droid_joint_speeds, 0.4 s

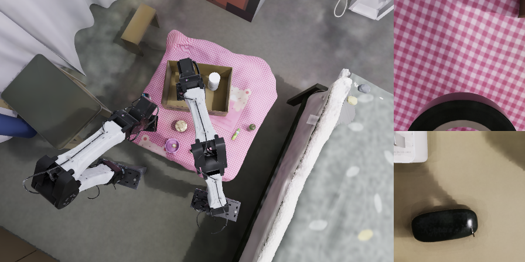R joints 30 131 115 -61 3 11, 435 15 79, 21 7 -97, 32 -95 0, 73. L joints -20 81 49 -46 -7 -29, 260 160 74, 23 5 -97, 18 -98 -1, 63. Camera 154 -94 930, 15 4 -99, 29 -96 0

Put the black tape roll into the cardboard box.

[-0.28, -0.78, -0.87, 0.17, 0.03, 0.05, 0.26, -0.12, 0.68, 1.31, -0.58, 0.01, -0.01, 0.77]
